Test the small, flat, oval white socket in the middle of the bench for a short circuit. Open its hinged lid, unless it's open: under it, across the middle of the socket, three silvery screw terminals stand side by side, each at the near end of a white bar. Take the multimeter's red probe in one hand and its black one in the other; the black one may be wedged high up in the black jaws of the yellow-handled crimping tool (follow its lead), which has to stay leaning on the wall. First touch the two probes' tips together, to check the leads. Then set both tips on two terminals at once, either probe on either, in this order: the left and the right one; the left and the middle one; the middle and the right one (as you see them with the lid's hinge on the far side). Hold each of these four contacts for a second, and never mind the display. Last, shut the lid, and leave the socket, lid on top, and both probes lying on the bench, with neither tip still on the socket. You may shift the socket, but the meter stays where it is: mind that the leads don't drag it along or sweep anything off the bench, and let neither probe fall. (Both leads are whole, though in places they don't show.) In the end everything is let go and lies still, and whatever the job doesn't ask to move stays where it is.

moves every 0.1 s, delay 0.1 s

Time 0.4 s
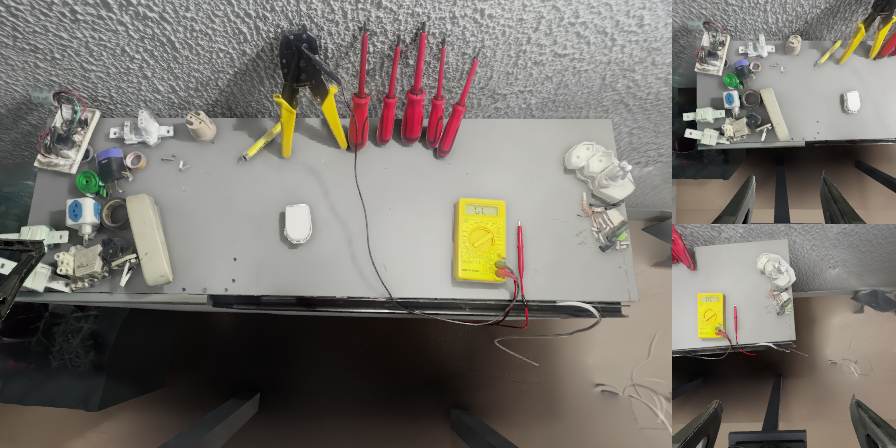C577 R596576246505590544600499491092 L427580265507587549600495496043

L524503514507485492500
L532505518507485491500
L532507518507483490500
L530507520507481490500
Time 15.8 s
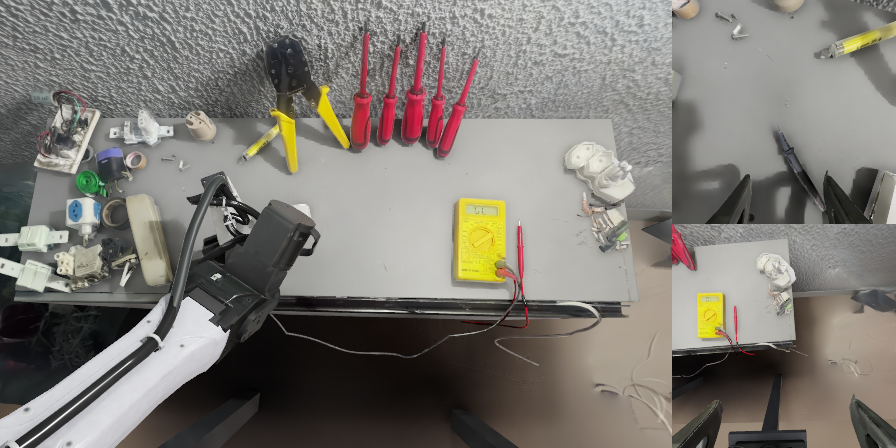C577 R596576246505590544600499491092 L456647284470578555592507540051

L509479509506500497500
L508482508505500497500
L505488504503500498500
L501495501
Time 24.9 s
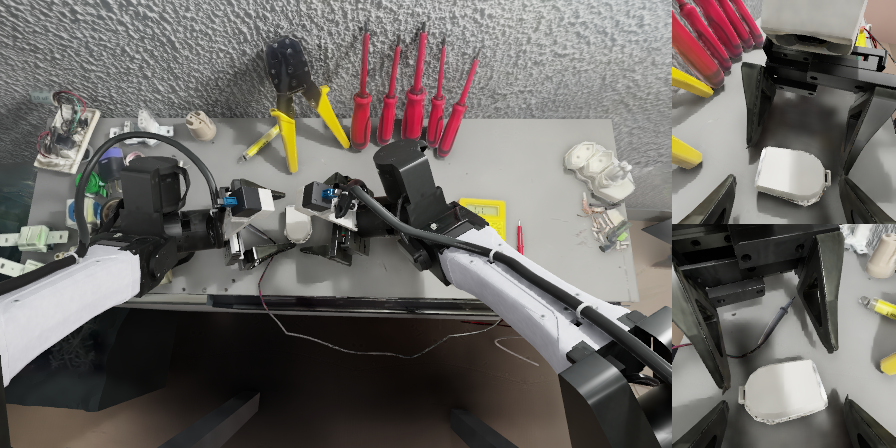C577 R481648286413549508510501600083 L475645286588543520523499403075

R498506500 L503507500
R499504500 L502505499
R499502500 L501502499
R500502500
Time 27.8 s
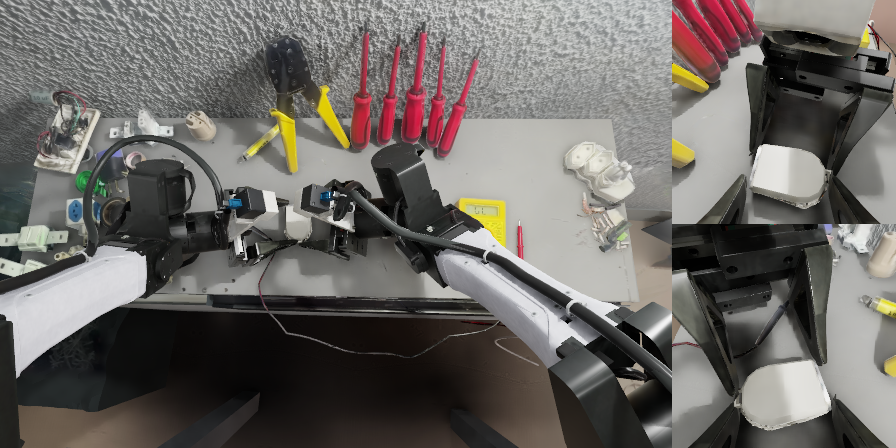C577 R480650286413548509510499599064 L475647286588544520523498403056

R500501499500500500490 L500499501501500500491
R500501499500500500490 L500499501501500500491
R500501499500500500490 L500500500500500500491
L500498501494500500490
L499497501489499499490
L499495502483499499490
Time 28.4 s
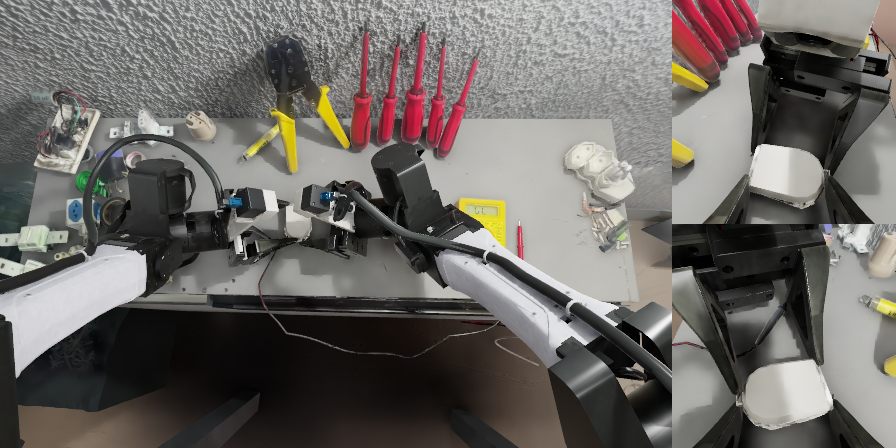C577 R480650286413548509510499599062 L475647286588544519523495403054

L499494502479499498490
L499494504477500497490
L500494505477500496490
L500494506478500496490
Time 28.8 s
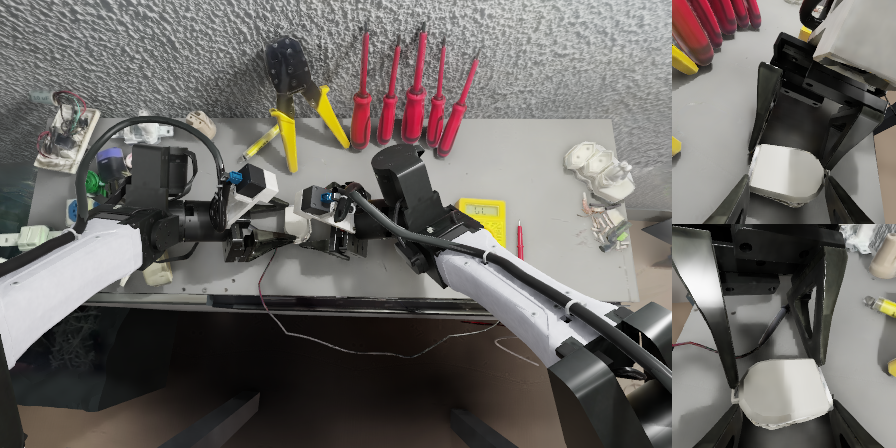C577 R480650286413548508509500600062 L475645286588548506524468408053

L500495506478500496490
L500495506478499495490
L500495507478499495490
L500497506485499496490
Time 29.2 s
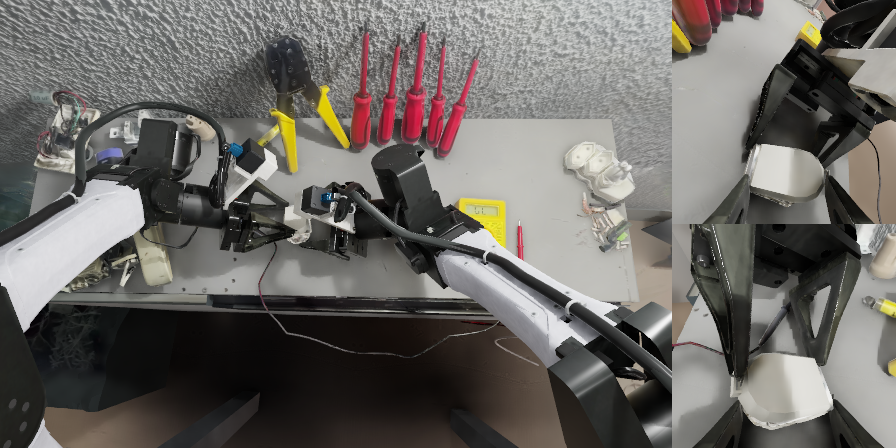C577 R480650286413548508509500600062 L475643286588547496524447418053

L500499505493499497490
L500500504497499497490
L500500504498499498490
L500500504498499498490
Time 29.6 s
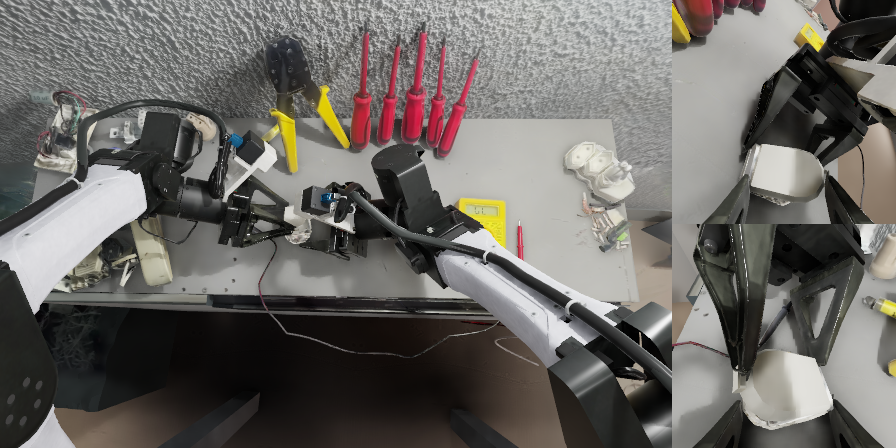C577 R480650286413548508509499600062 L475643286589545492523441423053

L500500504497499498490
L500500503498500498490
L500500503
L500500503
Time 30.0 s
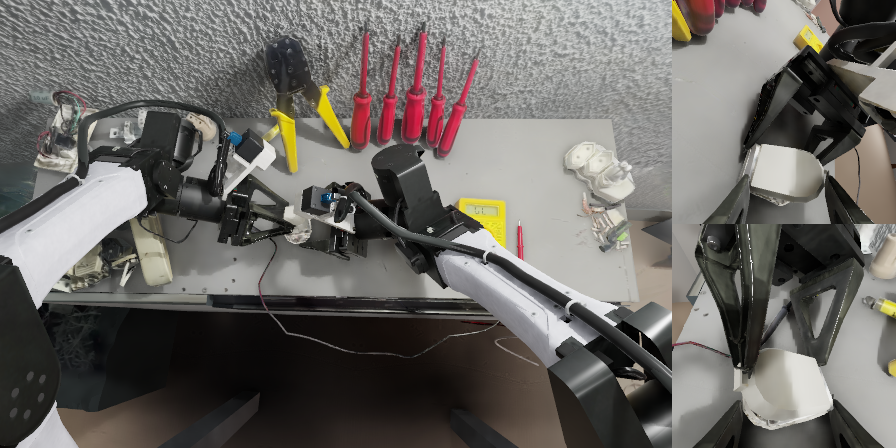C577 R480650286413548508509499600062 L475642287590544491523438425053

L500501502
L500501502
L500501502501500500531
L500501502502500500531
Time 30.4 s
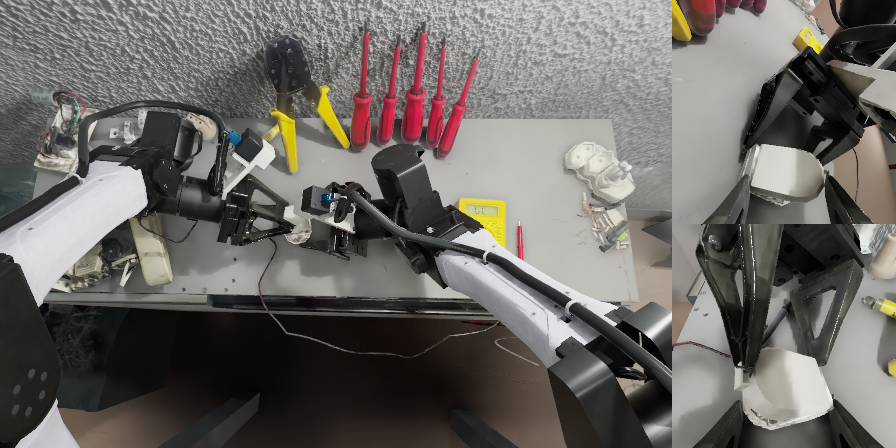C577 R480650286413548508509499600062 L475642287590543491522437426059

L500500502502500501518
hold
hold
hold
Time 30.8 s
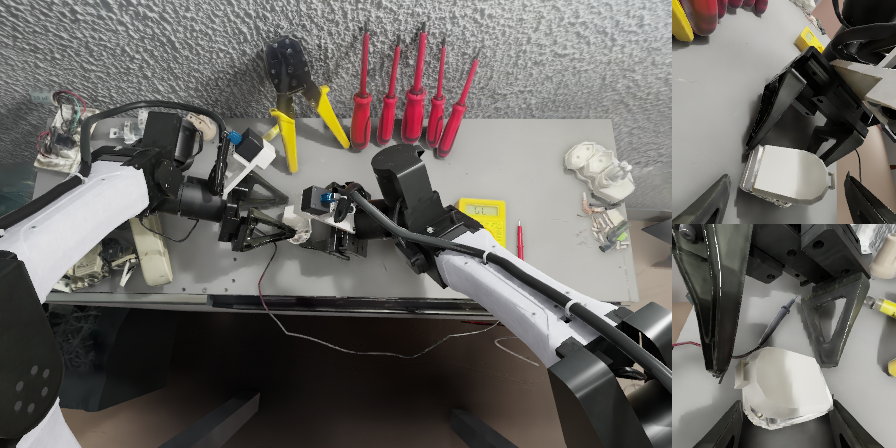C577 R480650286413548508509499600062 L475643287590543491522437425083

L501499496508500501500
L502500491516501501500
L502500484517501502500
L502499484518500503500
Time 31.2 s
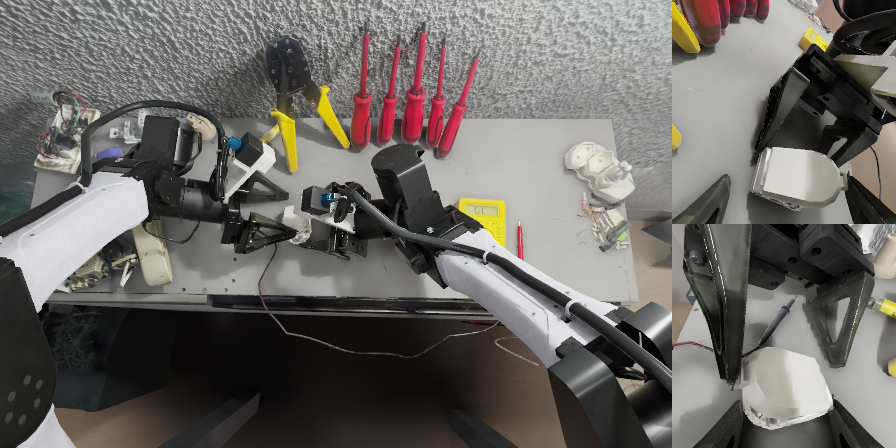C577 R480650286413548508509499600062 L475645288590544497522448417083

L499499488517500503500
L495499490516499503500
L494500492513499502500
L496499493514500502500
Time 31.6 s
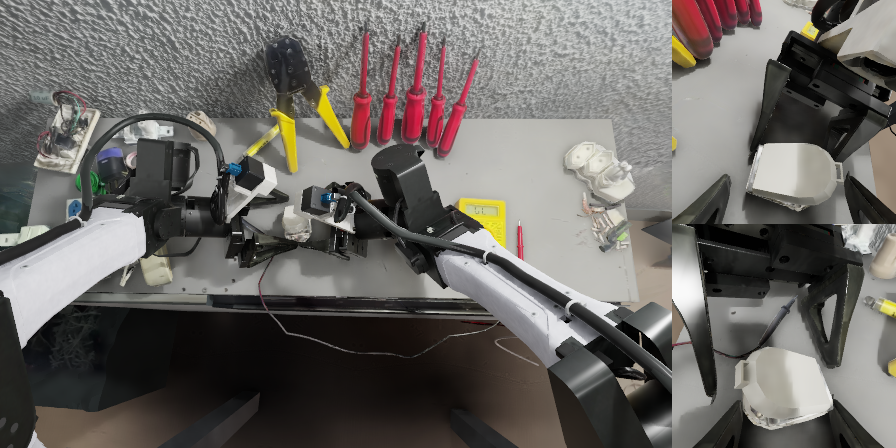C577 R480650286413548508509499600062 L475646286589545507523468408083

L498497495518500502500
L498493498522500503500
L498491499522500503500
L499493497514501503500
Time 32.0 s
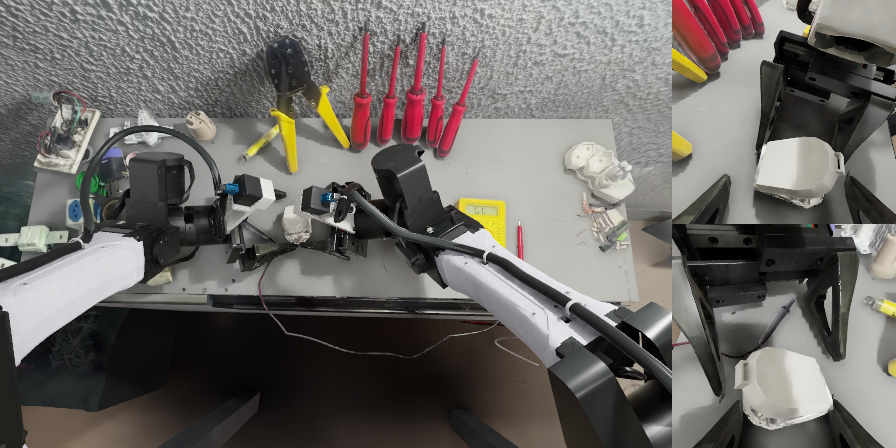C577 R480650286413548508509499600062 L475647287588544517524489404083

L500495494506501502500
L500496494503501501500
L500496494
L500495494
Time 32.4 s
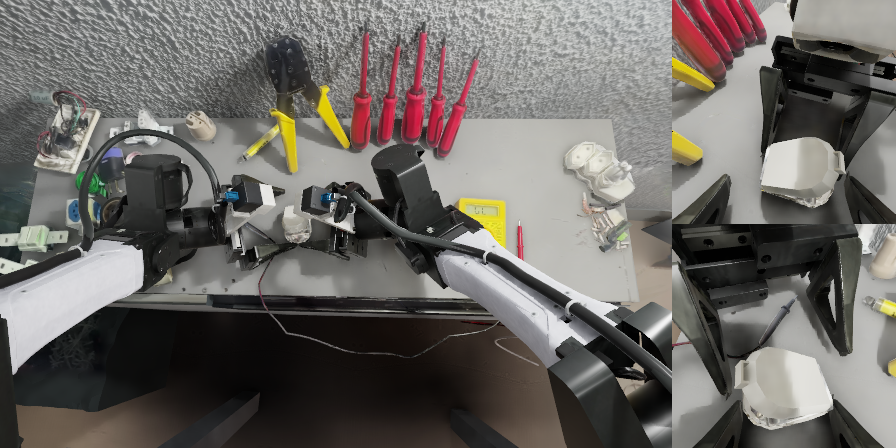C577 R480650286413548508509499600062 L475646287588544520524496403083

L500495494
L500495496
L501497498
hold
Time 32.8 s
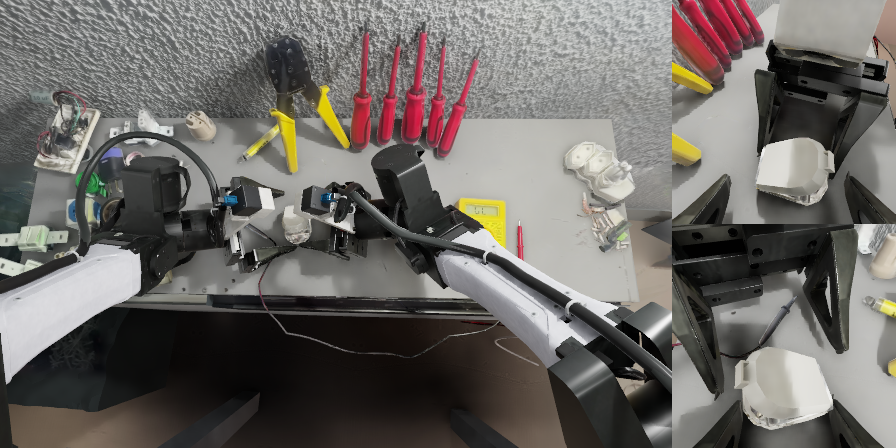C577 R480650286413548508509499600062 L475645286588543520524498403083

hold
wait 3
L498498508500499500500
L496497516500498500500
L496495519500498500491
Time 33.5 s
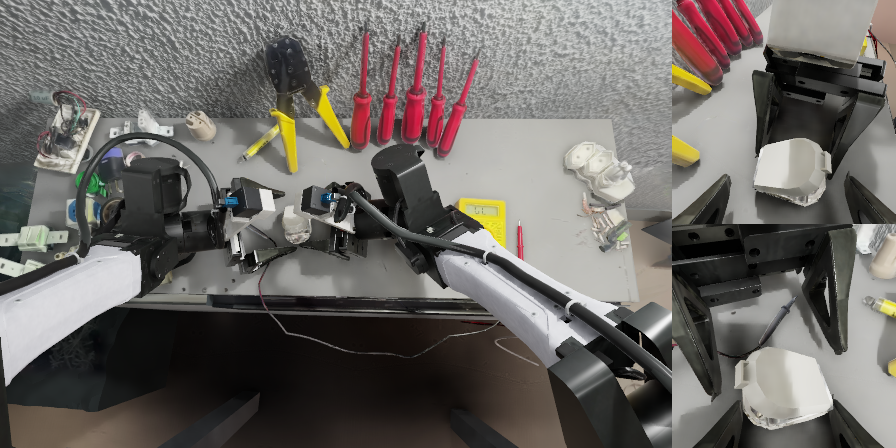C577 R480650286413548508509499600062 L475645286588544520523498403083

L497493521500498500491
L497493518499498500483
L497493516499498500487
L497493518499498500484
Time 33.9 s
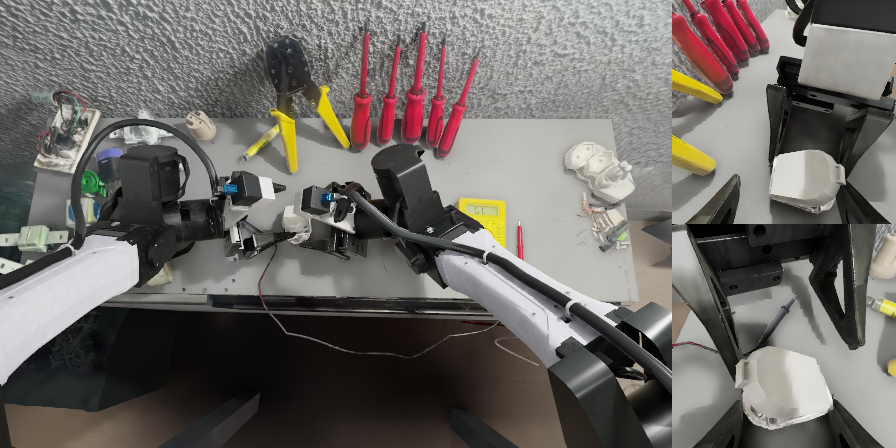C577 R480650286413548508509499600062 L475642289588543520523498403066

L496491521500498501489
L496494521500498501486
L496498519500498500490
L496501518500498500495
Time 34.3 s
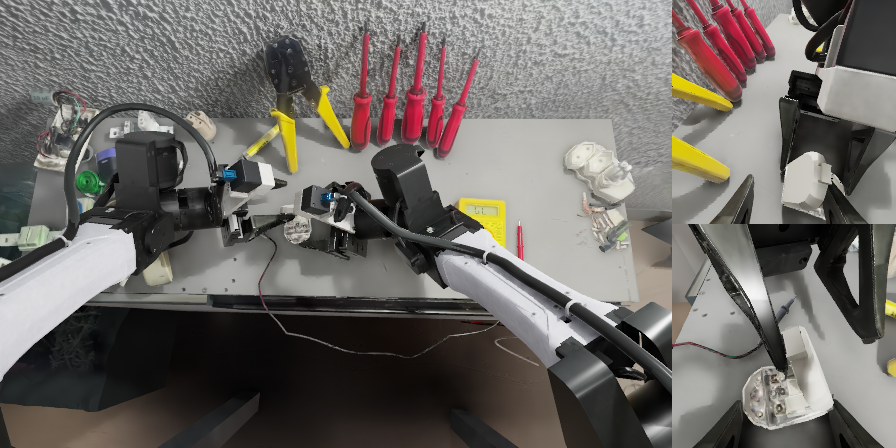C577 R480650286413548508509500600062 L475639293588543521524499403046

L495505517498499500494
L495508516497499500495
L494509515
L495509512
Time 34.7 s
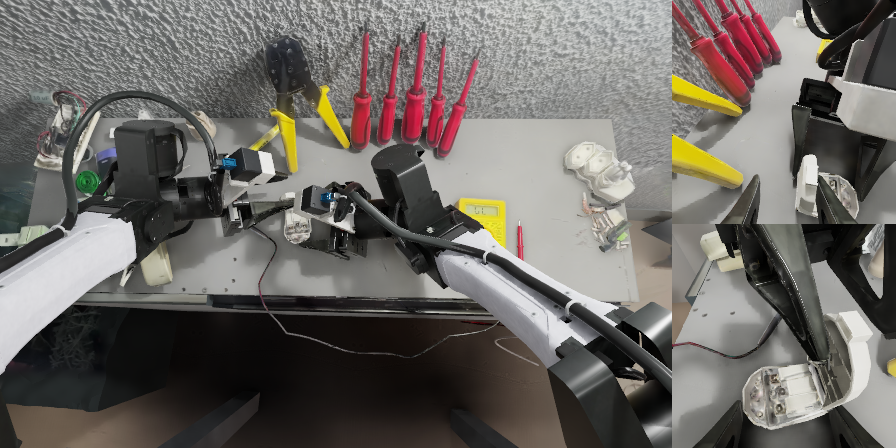C577 R480650286413548508509500600062 L476638296588543521524500403038

L495508510
L495508508
L495507508
L495507508
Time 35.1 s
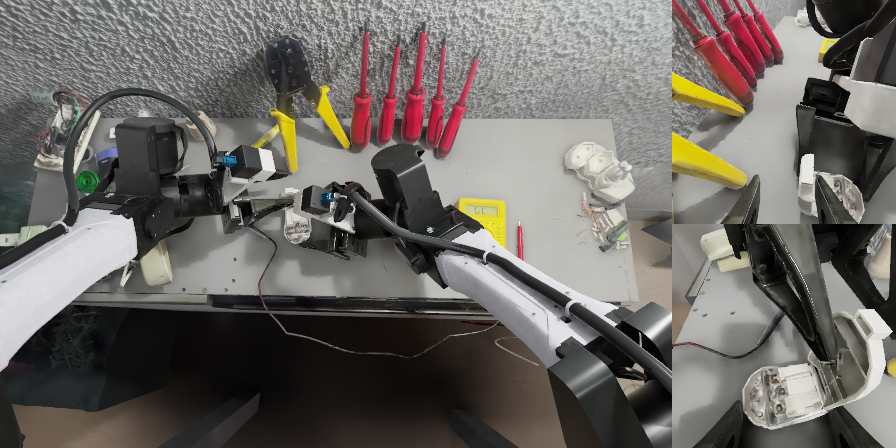C577 R480650286413548508509500600062 L476638297588543521524500403038

L495507508
L496506505
L498504502
hold
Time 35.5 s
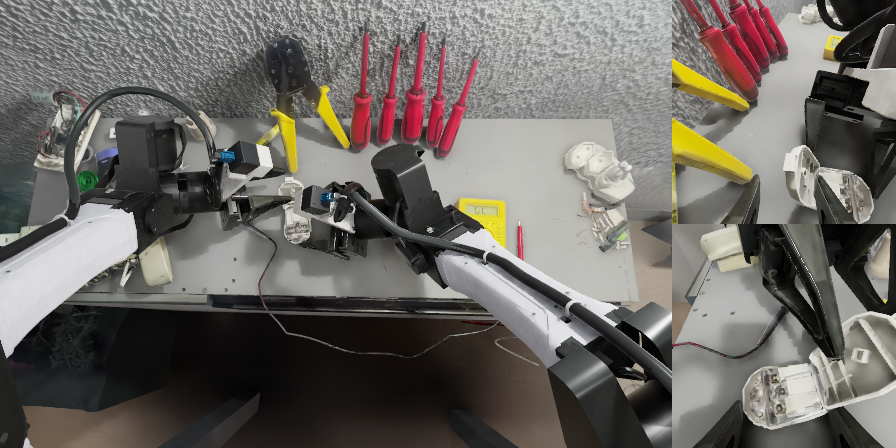C577 R480650286413548508509500600062 L474640298587544522525498403038

hold
hold
hold
hold
R501500500500500500518 L498499498
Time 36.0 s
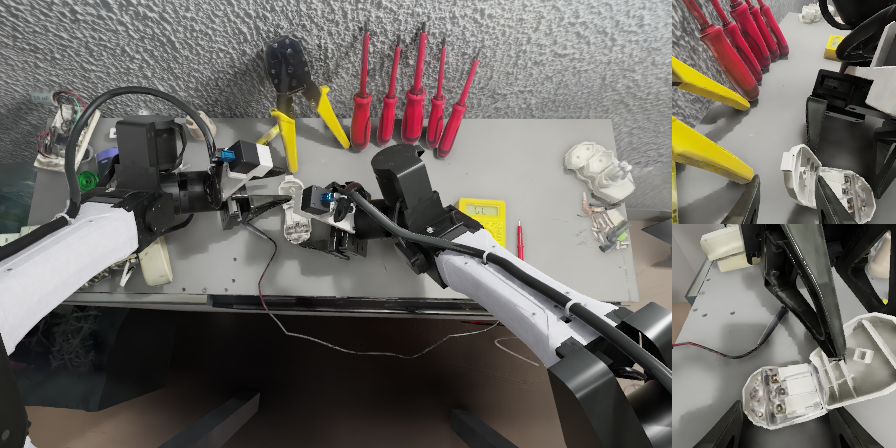C577 R480650286413548508509500600062 L474640299587544522525498403038

R501500500500500500518 L496498496
R501501500500500500511 L497498497
R502501502 L498497497
R502500502 L500497497
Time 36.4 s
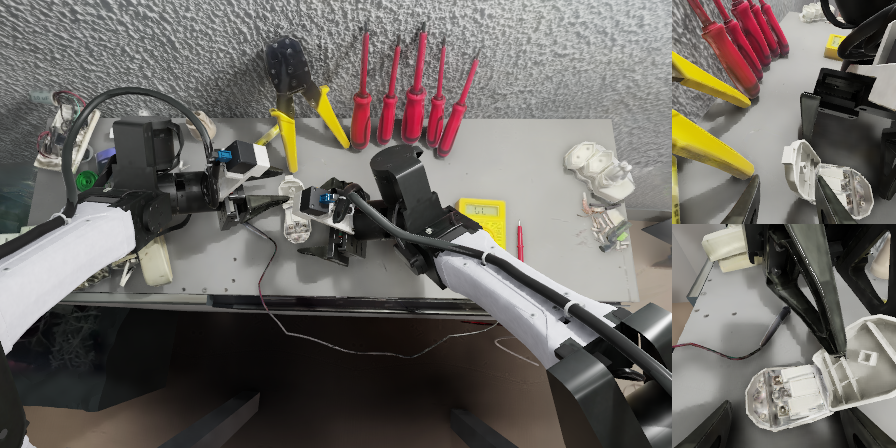C577 R480650285413548508509500600078 L473640298587544521525498403038

R502501502 L500497497
R502500502 L500497497
R502500502 L500497497
R502500502 L500497498
R501500502 L500497498
R501500502 L500497498
L500498498
L500498498
L500498498
L500498498
hold
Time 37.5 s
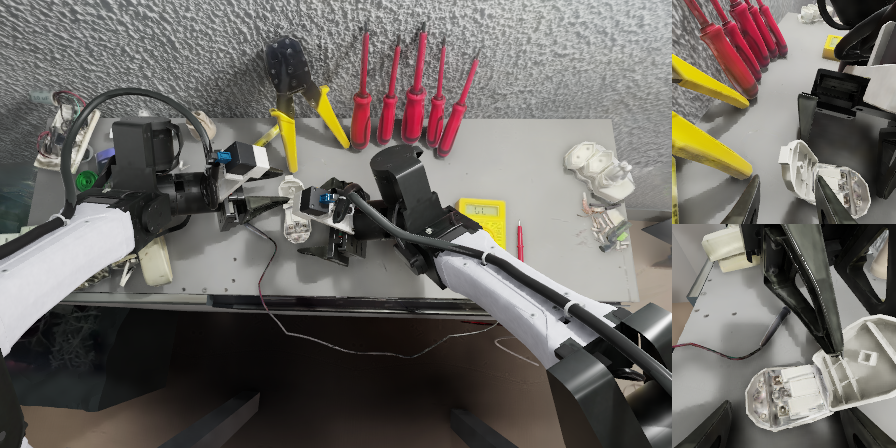C577 R480650285413548508509500600078 L473640298587544521525498403038

hold
hold
hold
R507497501 L493496499
R514494503 L486492498
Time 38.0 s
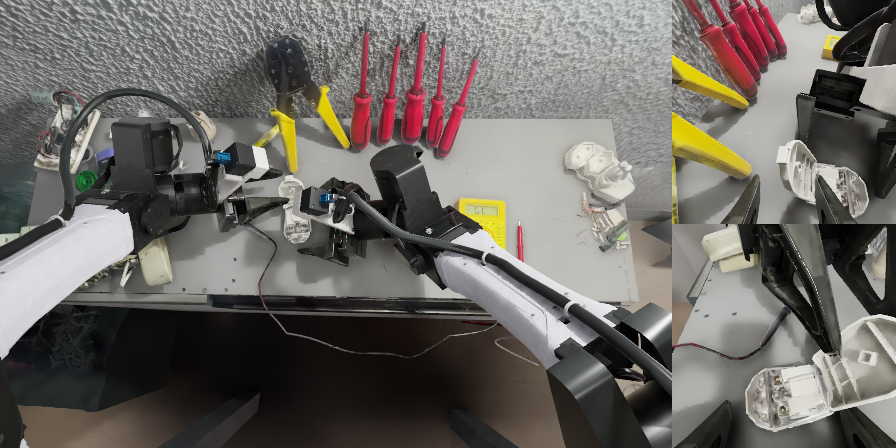C577 R480650285413548508509500600078 L473640297587544521525497403038

R517488503 L481488499
R520483503 L480485500503500500500
R518477503 L489487501503493501490
R513471502 L496490502502487501490
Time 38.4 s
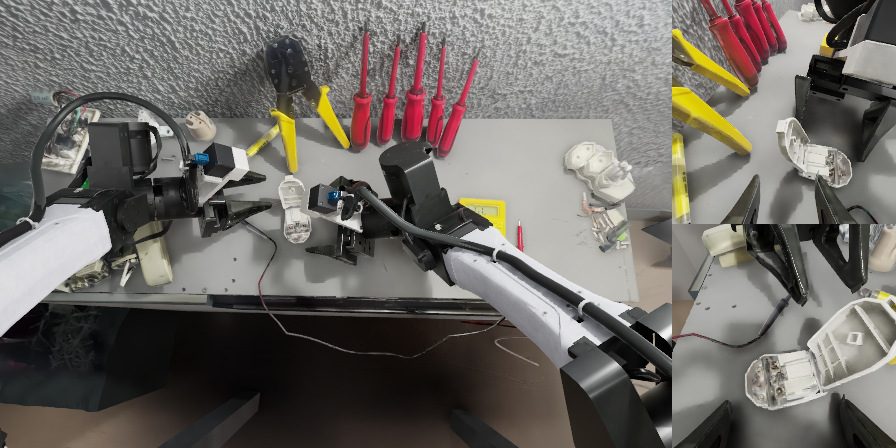C577 R484649286414550508510501600078 L467637296587544522527496404036

R521468499502506501460 L498496498496481502495
R532467496502512500460 L497505497489476502500
R526467499502511501464 L499509499489481502500
R526464502503514502482 L498509501489479501500
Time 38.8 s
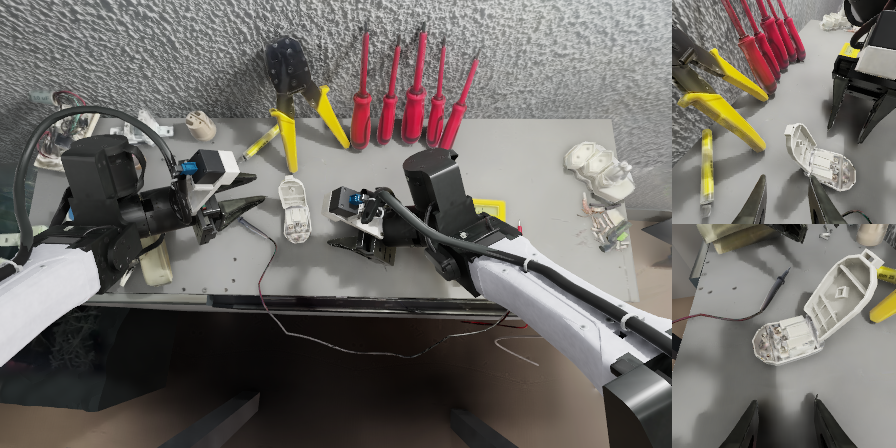C577 R493649283417555513518505598034 L465633295582544537541500409029

R529462501503516502492 L497508503491477502500
R523465500502513503500 L498506502491481502500
R525462503503515503500 L497505503491480502500
R530464501503517502500 L494505504493477502500
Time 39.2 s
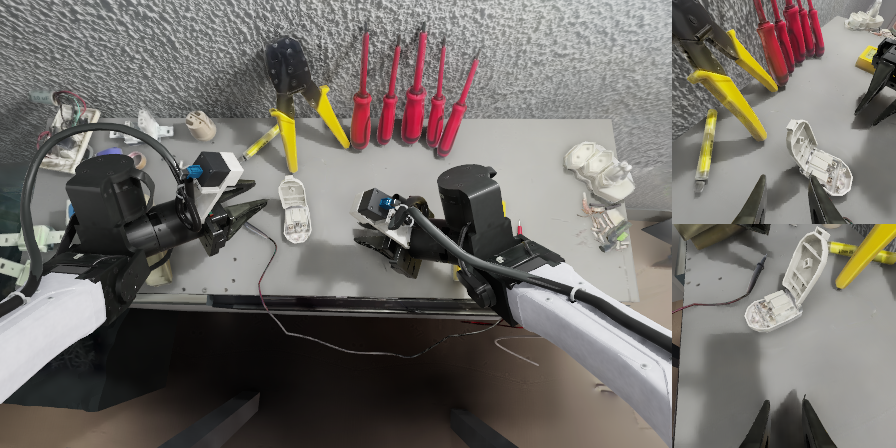C577 R503646282423558525534505594021 L465634294574547548556495417029

R524467501503513502500 L496505503494481502500
R526464503504514502500 L495505503494479502500
R530465501503516501500 L494505504494477502500
R524468501503513502500 L495505503495480502500
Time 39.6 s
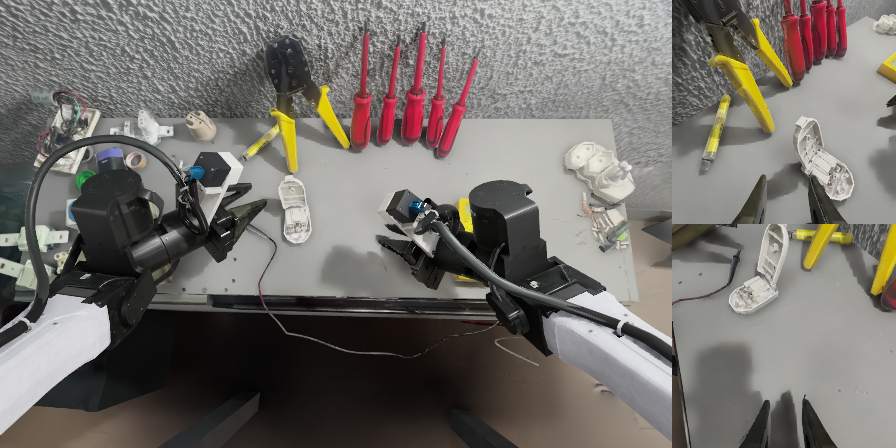C577 R513643279430562536550506586021 L465635293564551557569492428029

R526466503504515502500 L493504504495478502500
R531470499502517501500 L491504504495476502500
R525472499503513502500 L493503504497480502500
R528470501503515501500 L492502504497478502500
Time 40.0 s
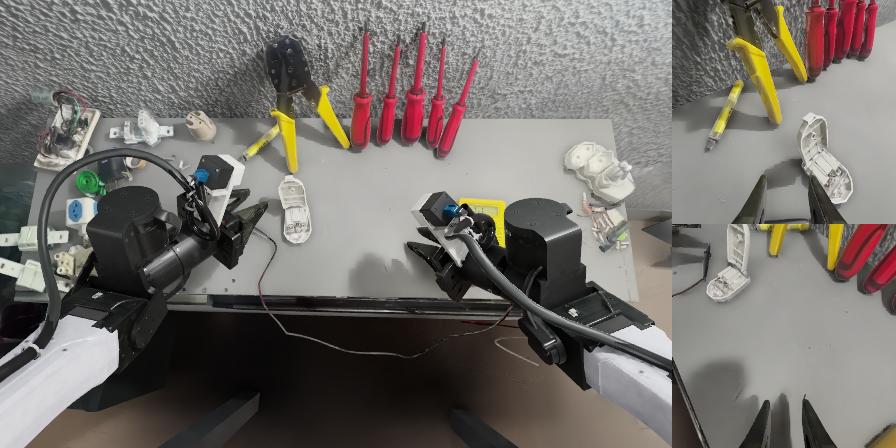C577 R523639278440565546565505576021 L464635292553555564581490442029

R532471498502516500500 L491503503496475503500
R525473499503513501500 L493503503497479502500
R527471501504515501500 L490504503496477502500
R532474498503517501500 L489506501495475503500
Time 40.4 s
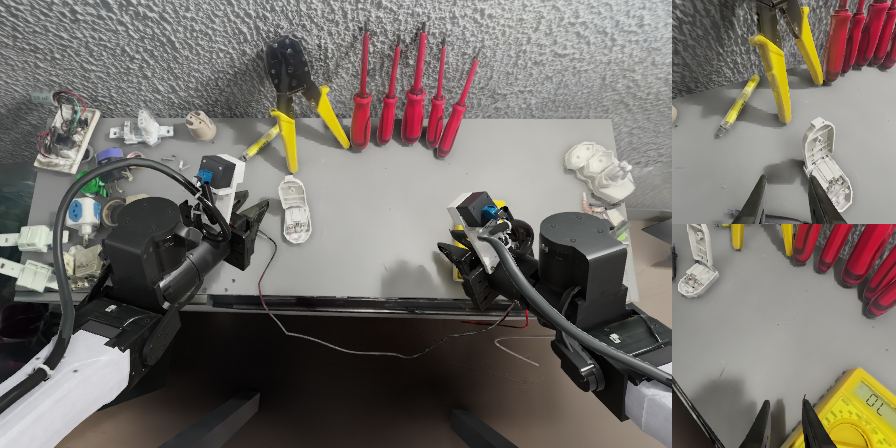C577 R533636276451568554576504565021 L464635292541558571590490457029

R526476498503514501500 L491504501497479502500
R529476500504515501500 L491500503499477502500
R533480498503517500500 L489500503498474503500
R527482498503513501500 L492500503498479502500
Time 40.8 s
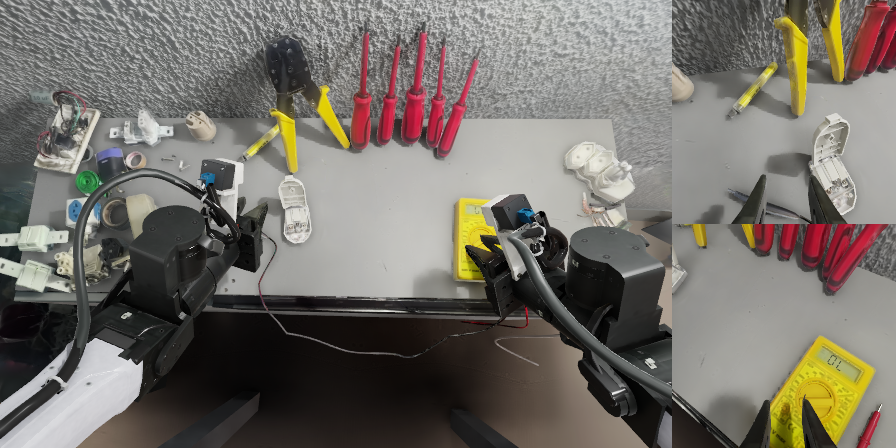C577 R544635274465572560588502548021 L463638289525564572597491476029

R528485499503515500500 L492494507500477502500
R531492497502517500500 L493490509501474502500
R525493498503514500500 L496489510503479501500
R522497500504511501500 L495489512504479501500
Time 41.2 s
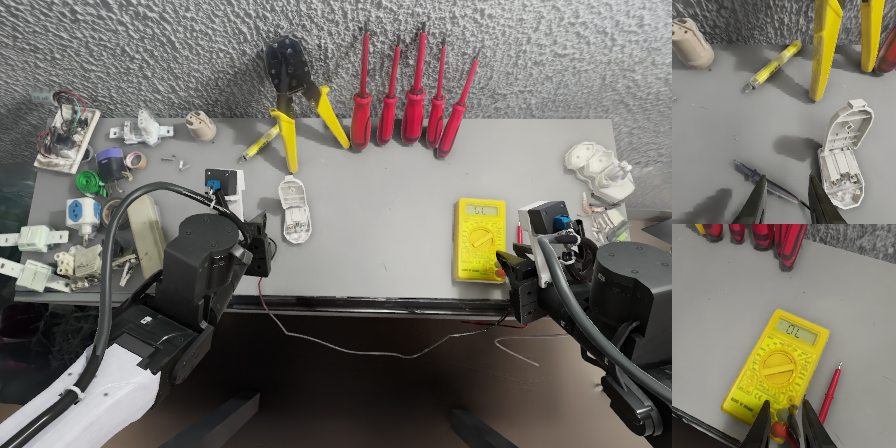C577 R553636272477574563594500535021 L462639287512568572599493491029

R519500501505509501500 L494493510502479502500
R519501501505508501500 L497494509502480502500
R514500502504506502500 L497496509503483502500
R507495503504503502500 L496498507501479502500
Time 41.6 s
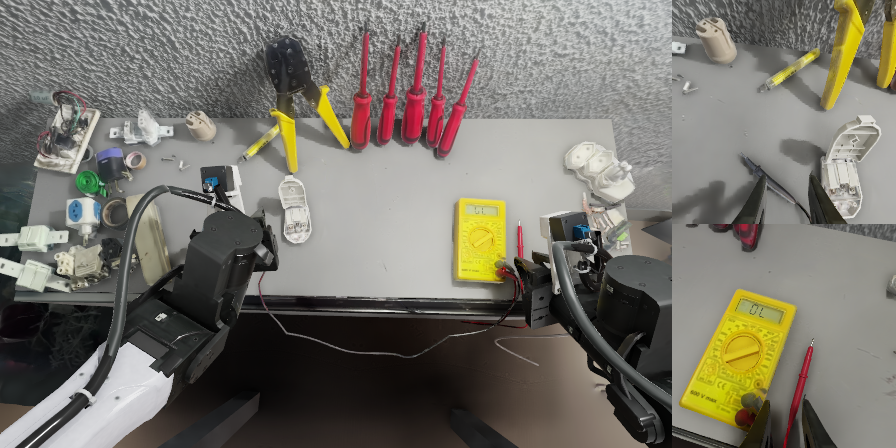C577 R560640270486575565597498524021 L462637288500569572600494506029

R501492504504501503500 L497499505500475503500
R497491505504499503500 L498498506501472503500
R497490505504499503500 L498496507502470502500
R497490506504499503500 L497496508503469502500
